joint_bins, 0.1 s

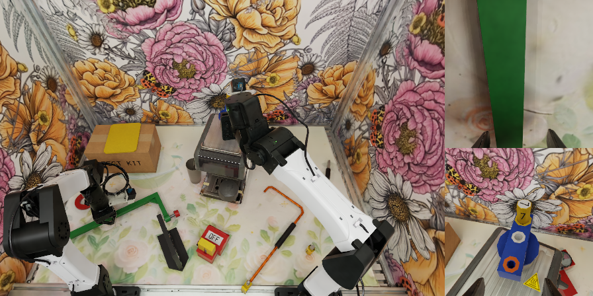R joints 40 91 104 -42 26 13, 389 -80 404, 89 16 -42, 17 -98 0, 49. L joints 14 99 57 -53 -2 73, 256 368 31, -7 0 -100, -86 -51 6, 49. Camera -124 -52 883, 64 1 -77, 1 -100 -1

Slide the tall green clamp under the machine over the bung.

128 128 128 128 128 128 131 128 129 127 130 128 128 133
